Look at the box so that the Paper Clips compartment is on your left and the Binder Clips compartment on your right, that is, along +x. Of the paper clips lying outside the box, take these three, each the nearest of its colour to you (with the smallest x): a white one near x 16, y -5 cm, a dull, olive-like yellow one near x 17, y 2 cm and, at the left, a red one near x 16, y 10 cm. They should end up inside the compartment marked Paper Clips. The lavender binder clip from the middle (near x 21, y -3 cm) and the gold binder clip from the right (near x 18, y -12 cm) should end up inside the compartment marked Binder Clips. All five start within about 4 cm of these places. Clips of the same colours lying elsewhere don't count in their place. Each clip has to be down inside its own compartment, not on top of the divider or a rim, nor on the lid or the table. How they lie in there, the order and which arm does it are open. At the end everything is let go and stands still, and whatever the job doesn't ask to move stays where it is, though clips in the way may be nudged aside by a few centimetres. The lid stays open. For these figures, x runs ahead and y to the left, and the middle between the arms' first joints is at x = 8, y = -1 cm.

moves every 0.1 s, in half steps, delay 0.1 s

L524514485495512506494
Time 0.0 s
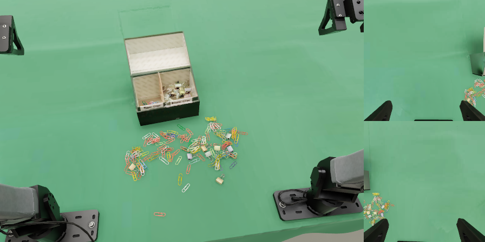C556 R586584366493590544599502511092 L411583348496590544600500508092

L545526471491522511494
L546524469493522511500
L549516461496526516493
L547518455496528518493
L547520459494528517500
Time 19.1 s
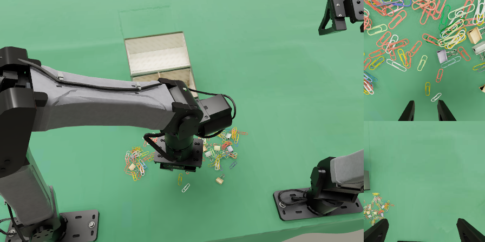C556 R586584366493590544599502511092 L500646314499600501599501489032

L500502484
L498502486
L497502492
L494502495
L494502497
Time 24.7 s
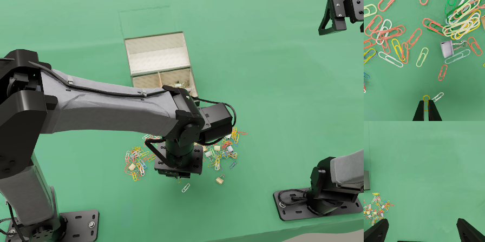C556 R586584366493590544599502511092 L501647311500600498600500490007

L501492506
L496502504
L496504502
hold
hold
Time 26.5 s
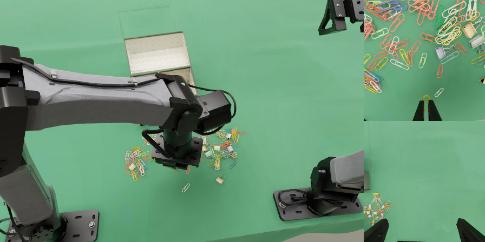C556 R586584366493590544599502511092 L499641317499600502597501475007

L468432569511562507500
L462446570511562509500
L462454572511564511500
L461458576511564509500
L467460579511566509500
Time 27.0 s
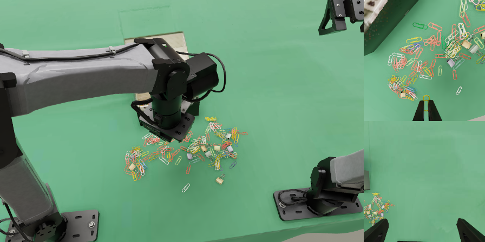C556 R586584366493590544599502511092 L492632331497600509583507445007

L467464581511566509500
L471466581511566511500
L473472583511566513500
L474478586510564515500
L476492588508564517500
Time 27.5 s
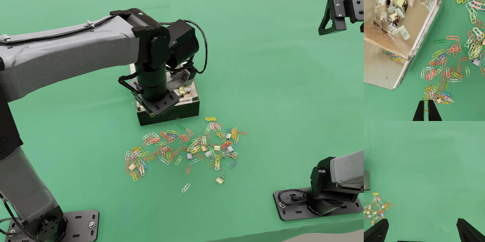C556 R586584366493590544599502511092 L484625347497598517559516421007

L476502590506564519500
L482520589506564519500
L488532589508562517500
L498552572507546511500
L509560561508530503500
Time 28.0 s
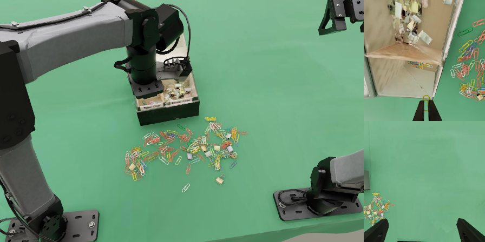C556 R586584366493590544599502511092 L477629360491598520528522406007

L513564548506518499500
L512562540504512498500
L512550536504506496500
L512544534504504496500
L511540529504504496500
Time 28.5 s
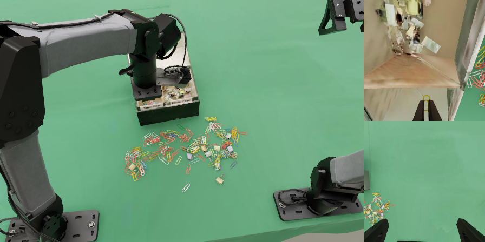C556 R586584366493590544599502511092 L477637364492597522521523405007

L511540527
L509540523
L509538523
L508538523
L508536523
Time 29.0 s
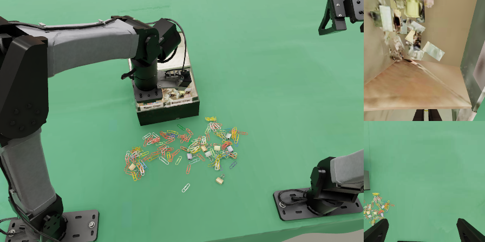C556 R586584366493590544599502511092 L478640365492597522521524405007

L506532521500500498514
L506526519500500498510
L506522517500500498505
L508520515
L508520515
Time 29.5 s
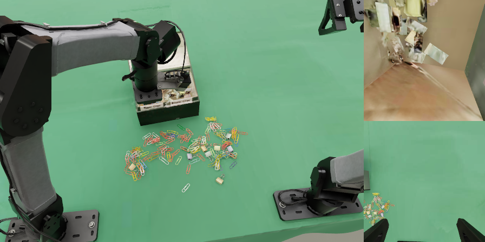C556 R586584366493590544599502511092 L477642366492597522521524405017

L507518513
L505510509
L505502507
L504498500
L502500498
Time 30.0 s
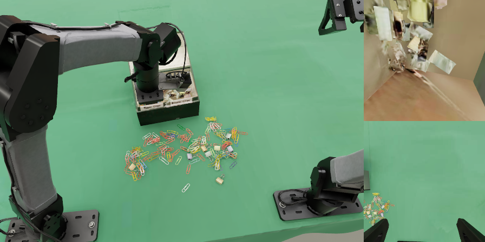C556 R586584366493590544599502511092 L478644368493597523521524405017

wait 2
L503468490
L504436482
L507404471
L508380461500498498500
L514392431496490496500
L519412405495480493500
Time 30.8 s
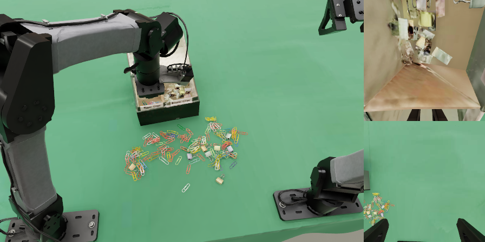C556 R586584366493590544599502511092 L479636367493597523520524405017

L515438403493476493500
L517462399489472493516
L517478397487468492516
L521490388485466490509
L512488411489472493500
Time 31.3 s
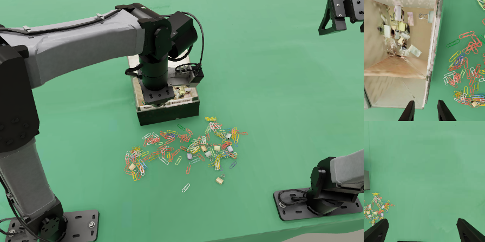C556 R586584366493590544599502511092 L486629351494598519532520407032

L514490413489470491500
L518490413491468491500
L525496398489466491500
L519490416491472491500
L517492419489470491500
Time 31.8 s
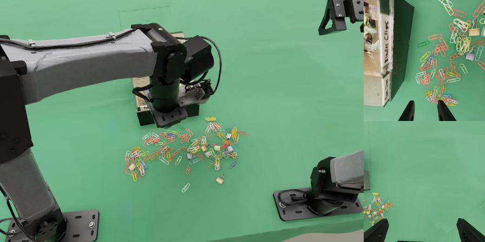C556 R586584366493590544599502511092 L493632337494599514543515411032

L517494417489466491500
L523500406489464493500
L519496420491472493500
L518502426489470493500
L518512428489466493500
